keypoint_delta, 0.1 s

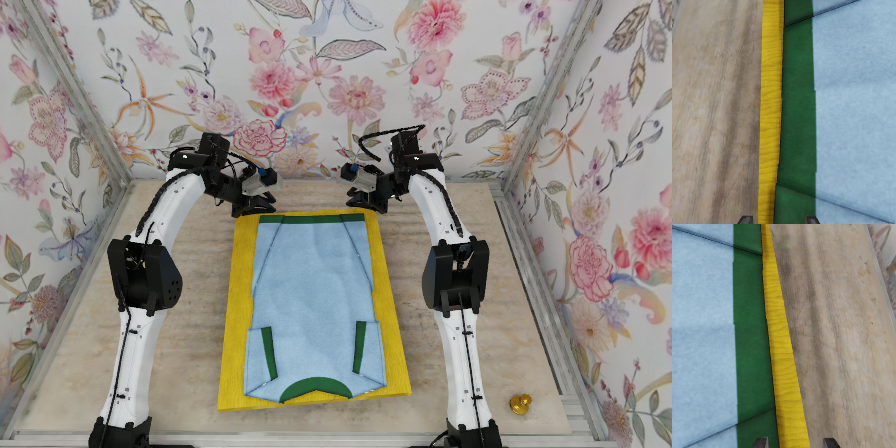R 41 724 685, -74 63 24, 9 -26 96, 24. L -158 734 672, 73 66 18, 7 20 -98, 23. Camera 877, 0 77 64, 100 0 0

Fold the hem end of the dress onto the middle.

R498508500498497497497502489 L500500500500499504500501496
